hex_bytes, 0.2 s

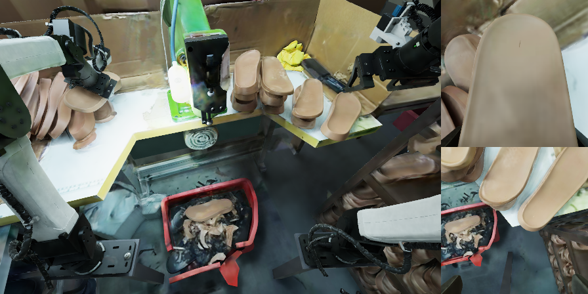R 340 254 373, -2 91 42, 100 0 6, 94. L -422 402 572, -26 79 55, 91 40 -15, 86. Camera 483, 1 79 62, 100 -1 0

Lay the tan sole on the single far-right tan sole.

7F57E88038108087EC00081881C7B97FD8138166B6
